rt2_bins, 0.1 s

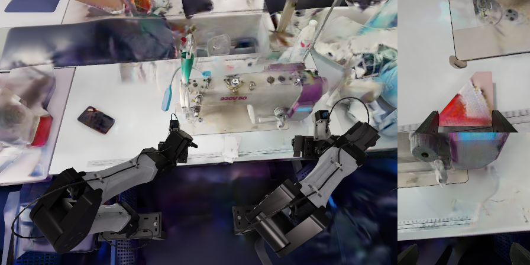R 210 -389 138, 60 -3 -80, -7 -100 -1, 92. L 261 64 55, 60 -7 -79, -13 -99 -1, 56. Camera -85 -13 828, 46 -2 -89, -7 -100 -2

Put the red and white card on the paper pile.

0 128 128 128 128 128 128 0 128 126 128 128 128 128 105
